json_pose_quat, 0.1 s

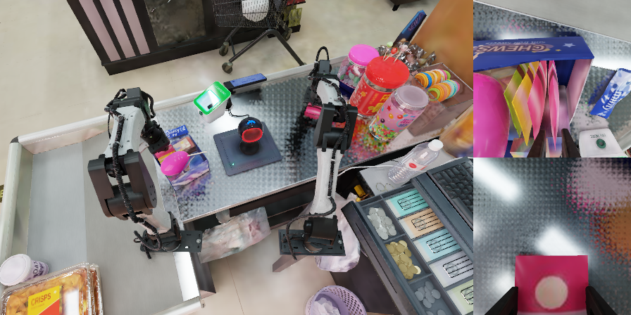R 600 -331 19, 42 -24 -88, -37 -93 8, 58. L 293 272 119, 15 -13 -98, 82 57 5, 14. Camera -162 14 845, 50 1 -87, 1 -100 0
{"right": {"position": [0.600, -0.331, 0.019], "rotation": [0.082, 0.954, -0.172, 0.233], "gripper": 0.058}, "left": {"position": [0.293, 0.272, 0.119], "rotation": [0.100, 0.464, 0.880, -0.024], "gripper": 0.014}}

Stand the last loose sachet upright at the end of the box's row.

{"right": {"position": [0.564, -0.279, 0.092], "rotation": [0.034, 0.967, -0.142, 0.210], "gripper": 0.052}, "left": {"position": [0.288, 0.261, 0.167], "rotation": [0.154, 0.479, 0.863, 0.035], "gripper": 0.022}}
